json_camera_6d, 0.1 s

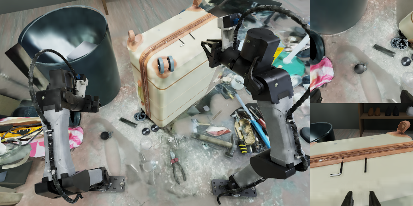R 174 -202 578, -48 -61 62, 87 -39 29, 21. L -284 8 727, 5 8 100, 100 1 -5, 93. Camera 932, -2 -52 -86
{"right": {"position": [0.174, -0.202, 0.578], "rotation": [-0.063, -0.685, -0.725, 0.872, -0.391, 0.294], "gripper": 0.021}, "left": {"position": [-0.284, 0.008, 0.727], "rotation": [0.019, -0.997, 0.075, 0.998, 0.015, -0.054], "gripper": 0.093}}

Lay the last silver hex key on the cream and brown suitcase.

{"right": {"position": [0.186, -0.205, 0.547], "rotation": [-0.030, -0.627, -0.779, 0.882, -0.383, 0.274], "gripper": 0.022}, "left": {"position": [-0.284, 0.008, 0.727], "rotation": [0.019, -0.997, 0.075, 0.998, 0.015, -0.054], "gripper": 0.093}}
